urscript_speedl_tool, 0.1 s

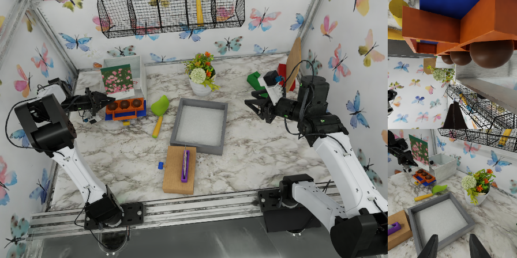R 170 582 452, -73 35 59, 63 1 77, 39. L -353 728 572, 80 41 43, -48 2 87, 0. Camera 860, -2 86 51, 100 3 0

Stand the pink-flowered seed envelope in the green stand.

speedl(in_tool([0.013, -0.025, 0.021, -0.01, 0.10, 0.02]), a=5) # right
rq_move(119) # right
speedl(in_tool([-0.162, -0.144, -0.091, 0.16, -0.01, 0.06]), a=5) # left
rq_move(255) # left
